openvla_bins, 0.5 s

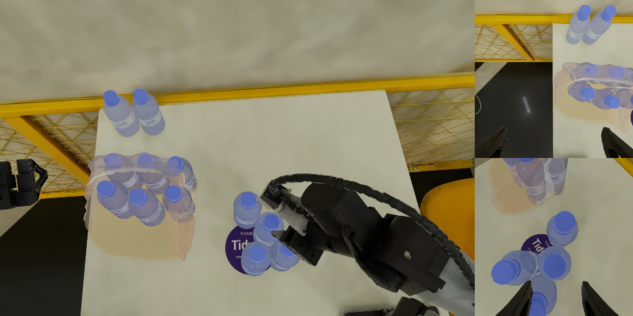R 86 118 634, -49 3 87, 53 -78 33, 51. L -354 31 543, -2 -10 99, 100 -7 1, 93. Camera 821, 0 -39 -92

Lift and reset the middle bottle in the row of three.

128 128 128 128 128 128 143 128 128 128 128 128 128 255
